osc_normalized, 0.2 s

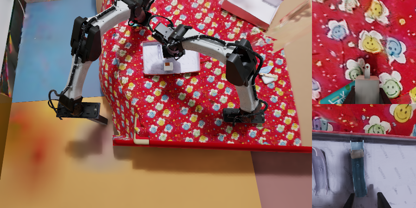R 299 -51 70, 31 -3 -95, 16 -98 8, 27. L 488 107 57, 43 -11 -90, -34 -94 -5, 25. Camera -161 10 917, 22 1 -98, 4 -100 -1

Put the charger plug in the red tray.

[-0.077, -0.286, 0.056, 0.025, 0.039, -0.111, 0.21, -0.195, -0.046, 0.235, -0.093, -0.050, 0.145, 1.00]
